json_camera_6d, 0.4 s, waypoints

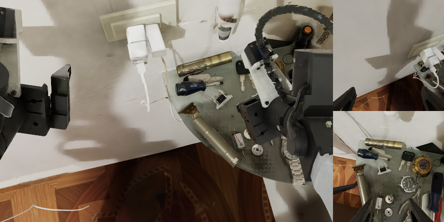R 148 -14 748, -25 -20 95, 90 -40 15, 52. L -173 -54 565, 10 -57 81, 99 14 -2, 93. Camera 807, 0 -34 -94
{"right": {"position": [0.148, -0.014, 0.748], "rotation": [-0.346, -0.895, -0.281, 0.904, -0.398, 0.154], "gripper": 0.052}, "left": {"position": [-0.173, -0.054, 0.565], "rotation": [0.101, -0.808, -0.580, 0.990, 0.140, -0.022], "gripper": 0.093}}

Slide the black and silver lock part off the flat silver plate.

{"right": {"position": [0.115, -0.040, 0.829], "rotation": [-0.534, -0.713, -0.455, 0.719, -0.666, 0.198], "gripper": 0.051}, "left": {"position": [-0.173, -0.054, 0.565], "rotation": [0.101, -0.808, -0.580, 0.990, 0.140, -0.022], "gripper": 0.093}}
